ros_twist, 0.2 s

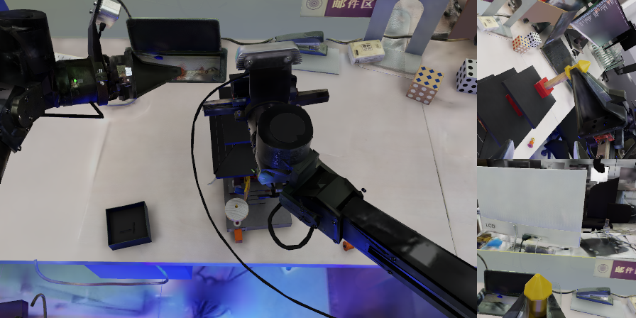R 428 -27 378, 99 12 -2, 12 -99 0, 12. L 402 99 383, 34 -90 -27, -51 -42 75, 42. Camera 0 -2 862, 48 1 -88, -1 -100 -1

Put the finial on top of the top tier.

right_twist: {linear: {x: 0.003, y: -0.001, z: -0.025}, angular: {x: 0.00, y: 0.00, z: 0.00}}
right_gripper: {position: 0.000}
left_twist: {linear: {x: 0.000, y: 0.000, z: 0.000}, angular: {x: 0.00, y: 0.00, z: 0.00}}
left_gripper: {position: 0.043}
